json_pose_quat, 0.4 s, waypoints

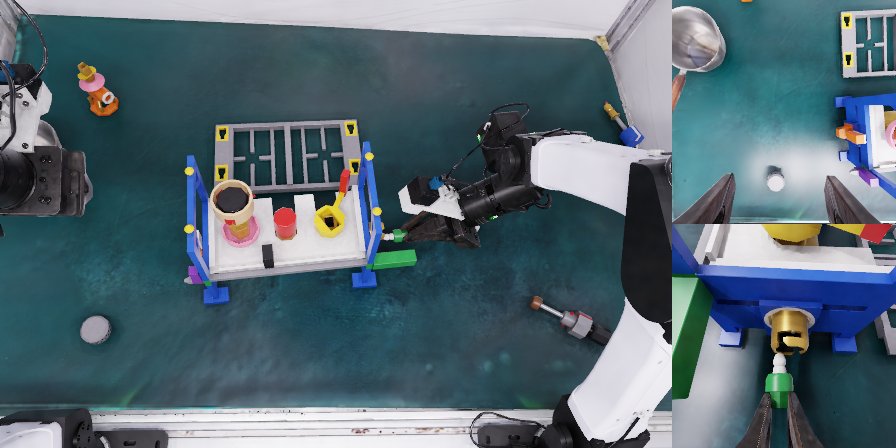R 308 -131 42, -11 76 -64, 99 11 -4, 13. L 274 310 223, 40 -1 -91, -1 -100 1, 61. Camera -14 21 724, 44 -5 -90, -2 -100 5
{"right": {"position": [0.308, -0.131, 0.042], "rotation": [0.329, -0.610, -0.669, -0.269], "gripper": 0.013}, "left": {"position": [0.274, 0.310, 0.223], "rotation": [0.005, 0.978, -0.002, 0.206], "gripper": 0.061}}

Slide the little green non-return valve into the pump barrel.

{"right": {"position": [0.314, -0.118, 0.051], "rotation": [0.318, -0.608, -0.668, -0.288], "gripper": 0.007}, "left": {"rotation": [0.005, 0.979, -0.002, 0.205]}}
